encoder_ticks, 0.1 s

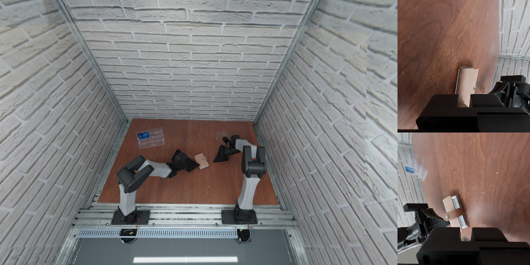R joints -3 119 75 -45 -50 3, 333 -188 49, 5 76 -64, -7 -64 -76, 0. L joints -44 114 50 28 4 -87, 308 -75 37, 54 -62 -58, 37 -44 82, 0. Camera -118 -52 935, 62 -2 -78, -1 -100 2
2017,3402,2902,1540,1483,2086,0,1546,3343,2622,2367,2092,1059,0

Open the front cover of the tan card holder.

2017,3402,2902,1540,1483,2086,0,1525,3378,2639,2353,2084,1054,0
